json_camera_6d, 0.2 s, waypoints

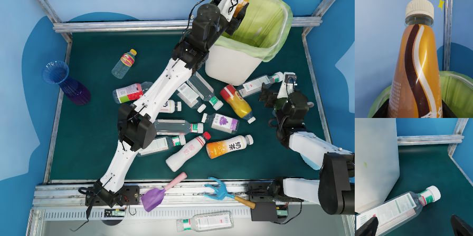R 387 -124 834, 9 -76 65, 100 6 -7, 90. L 183 -354 642, 62 -76 21, 78 62 -8, 54. Camera 878, -1 -31 -95
{"right": {"position": [0.387, -0.124, 0.834], "rotation": [-0.011, -0.650, -0.760, 0.996, 0.063, -0.068], "gripper": 0.090}, "left": {"position": [0.183, -0.354, 0.642], "rotation": [0.069, -0.218, -0.973, 0.782, 0.618, -0.083], "gripper": 0.054}}

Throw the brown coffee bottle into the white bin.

{"right": {"position": [0.387, -0.124, 0.834], "rotation": [-0.011, -0.650, -0.760, 0.996, 0.063, -0.068], "gripper": 0.090}, "left": {"position": [0.180, -0.360, 0.617], "rotation": [0.018, -0.151, -0.988, 0.798, 0.598, -0.077], "gripper": 0.048}}
